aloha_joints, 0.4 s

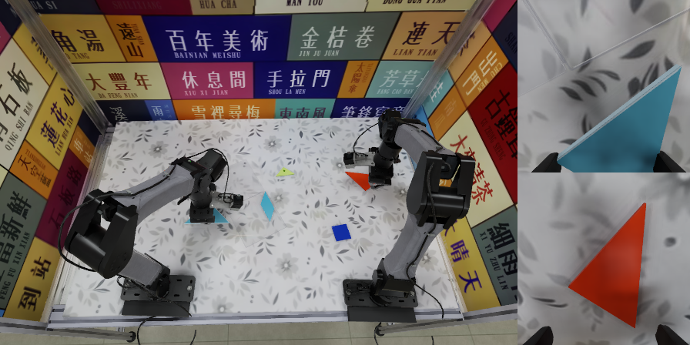R joints -5 112 82 -60 3 -85, 361 -345 53, 0 -5 -100, 99 -17 1, 81. L joints -29 86 53 -54 1 59, 217 191 57, 3 -3 -100, -100 -4 -3, 68. Camera -141 35 906, 51 0 -86, 2 -100 1
[-0.513, 1.495, 0.917, -0.939, 0.026, 1.022, 0.74, -0.079, 1.951, 1.434, -1.039, 0.056, -1.482, 0.88]

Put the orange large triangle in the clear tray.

[-0.672, 1.598, 1.055, -0.998, 0.075, 1.249, 0.68, -0.075, 1.953, 1.398, -0.996, 0.017, -1.527, 0.87]
